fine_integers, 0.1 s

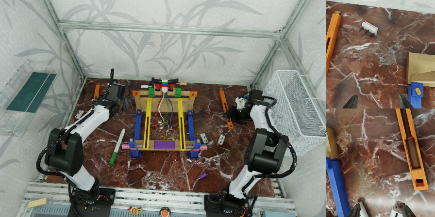R 404 -341 110, 37 31 -88, -17 -90 -40, 47. L 436 240 159, 68 14 -72, 18 -98 -2, 48. Camera -155 -23 967, 57 3 -82, 6 -100 0
40397,-34114,11020,-27081,3460,-4738,4739,43626,23981,15857,-28228,-2435,-11444,4792

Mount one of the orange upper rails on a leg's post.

43349,-36439,10105,-27957,2314,-6940,4810,43731,26654,15499,-28499,-1420,-11704,4830
